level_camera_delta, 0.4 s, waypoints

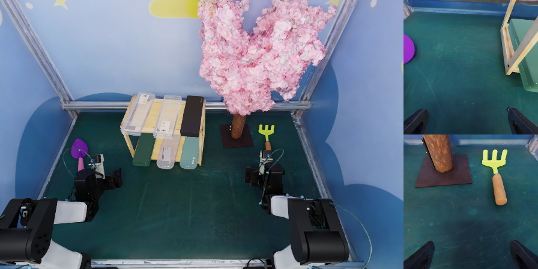R 247 833 491, 4 54 84, 100 -2 -3, 92. L -376 838 480, -3 48 88, 100 -4 6, 92. Camera 890, 1 78 63, 100 -1 0

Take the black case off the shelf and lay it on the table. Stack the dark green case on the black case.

R481479496492505501500 L528508497486502502500
